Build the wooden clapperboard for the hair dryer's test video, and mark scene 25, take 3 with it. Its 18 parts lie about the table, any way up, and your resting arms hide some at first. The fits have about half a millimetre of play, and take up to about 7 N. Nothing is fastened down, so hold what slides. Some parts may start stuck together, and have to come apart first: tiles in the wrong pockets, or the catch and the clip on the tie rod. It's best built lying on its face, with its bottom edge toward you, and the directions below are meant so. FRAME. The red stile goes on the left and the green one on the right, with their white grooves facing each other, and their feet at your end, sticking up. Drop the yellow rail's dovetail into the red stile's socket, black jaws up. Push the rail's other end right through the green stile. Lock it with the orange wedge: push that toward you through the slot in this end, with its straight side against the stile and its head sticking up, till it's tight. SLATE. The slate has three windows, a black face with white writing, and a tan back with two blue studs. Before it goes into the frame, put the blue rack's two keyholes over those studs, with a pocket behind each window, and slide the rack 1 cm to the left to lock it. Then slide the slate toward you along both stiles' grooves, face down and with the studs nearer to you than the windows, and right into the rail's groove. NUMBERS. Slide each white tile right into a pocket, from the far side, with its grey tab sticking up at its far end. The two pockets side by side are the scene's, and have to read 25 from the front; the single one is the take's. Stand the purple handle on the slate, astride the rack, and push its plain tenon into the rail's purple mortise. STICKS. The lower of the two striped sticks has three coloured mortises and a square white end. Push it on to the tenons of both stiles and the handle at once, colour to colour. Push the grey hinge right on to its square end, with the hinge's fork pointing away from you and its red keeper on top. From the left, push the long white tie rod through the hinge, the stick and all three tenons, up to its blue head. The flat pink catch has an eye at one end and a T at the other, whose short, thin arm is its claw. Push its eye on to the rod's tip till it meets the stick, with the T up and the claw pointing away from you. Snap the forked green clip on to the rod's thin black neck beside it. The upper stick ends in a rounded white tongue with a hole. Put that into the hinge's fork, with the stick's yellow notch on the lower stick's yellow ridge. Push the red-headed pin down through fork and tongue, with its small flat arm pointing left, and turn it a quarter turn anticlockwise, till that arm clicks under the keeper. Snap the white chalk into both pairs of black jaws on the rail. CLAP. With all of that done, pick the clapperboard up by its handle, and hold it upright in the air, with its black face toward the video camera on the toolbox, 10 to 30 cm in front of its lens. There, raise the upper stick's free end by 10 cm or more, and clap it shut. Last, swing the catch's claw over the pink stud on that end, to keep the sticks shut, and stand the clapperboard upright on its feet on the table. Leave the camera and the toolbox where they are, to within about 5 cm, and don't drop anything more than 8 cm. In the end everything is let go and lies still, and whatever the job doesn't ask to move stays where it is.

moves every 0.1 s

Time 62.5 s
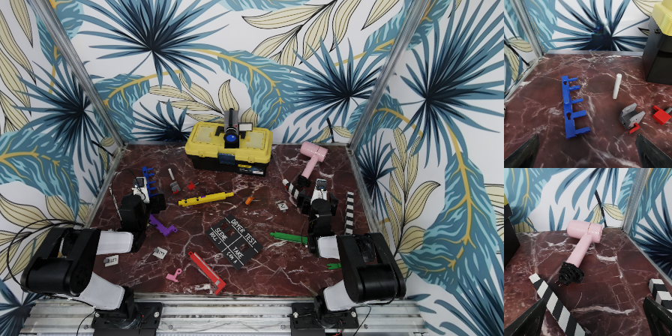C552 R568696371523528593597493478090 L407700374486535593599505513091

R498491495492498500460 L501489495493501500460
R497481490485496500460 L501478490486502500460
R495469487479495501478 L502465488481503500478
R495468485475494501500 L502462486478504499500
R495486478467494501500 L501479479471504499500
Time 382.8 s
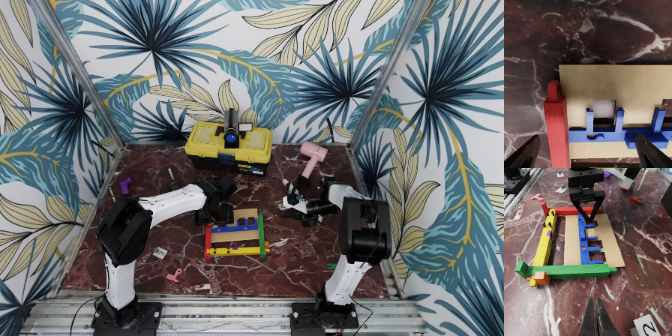C552 R532702349413550503501496600000 L473717349501599510600498509090

L500523502
L499521501
L499518501
L499515500
L499513500
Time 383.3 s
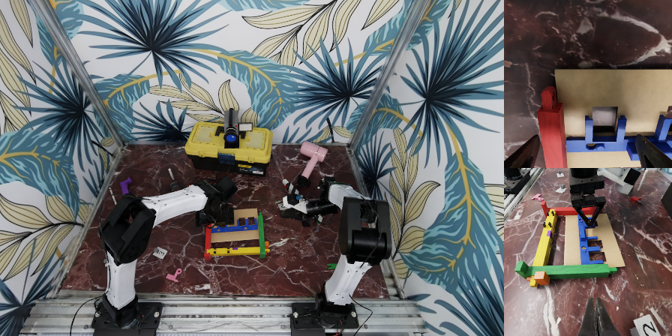C552 R532702349413550503501496600000 L473720349501599511600498509090

L499513499
L498513499
L498512499
L498507499
L500502501
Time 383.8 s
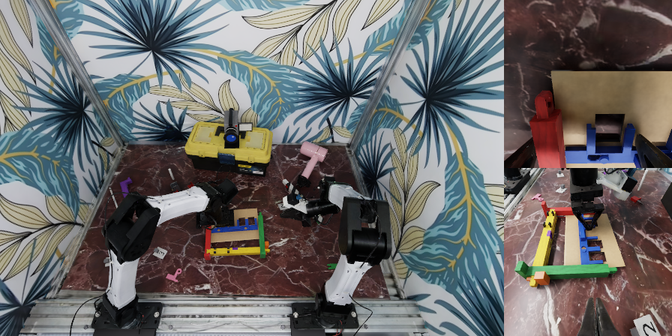C552 R532702349413550503501496600000 L473723349499600509600500509090

hold
hold
L499500500501500501485
L499500500500500501485
L500500500500500500491
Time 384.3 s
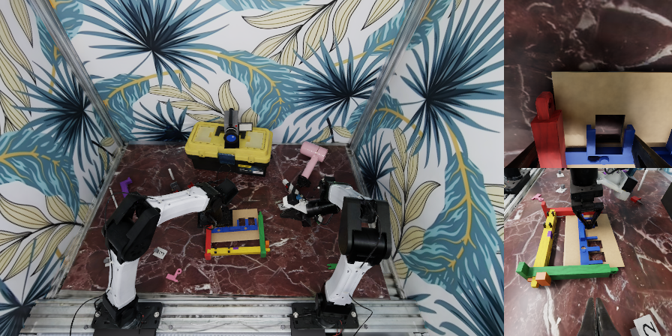C552 R532702349413550503501496600000 L473723349499600509600500508080

hold
hold
hold
L500500500500500500506
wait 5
L500499500500499500514
L500499500500499500511
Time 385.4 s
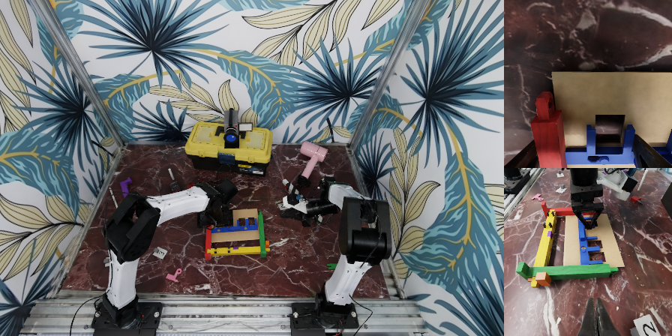C552 R532702349413550503501496600000 L473723349499600509600500508086

L500498500500499500507
L500496500
L500489499
L501482498
L501472498
L503461498
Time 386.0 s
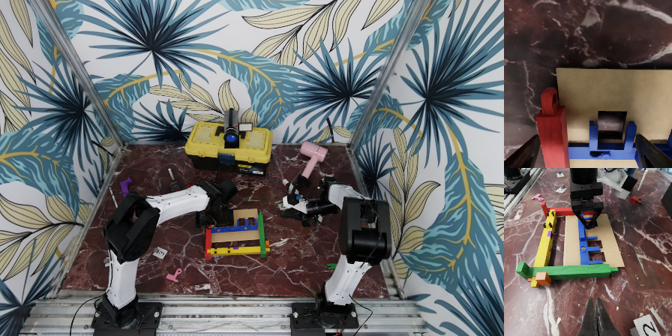C552 R532702349413550503501496600000 L472721348498600508600501509090

L506458495502506498500
L507457492502512498500
L509464488502519498500
L512471485501525498500
L514476484501528498500
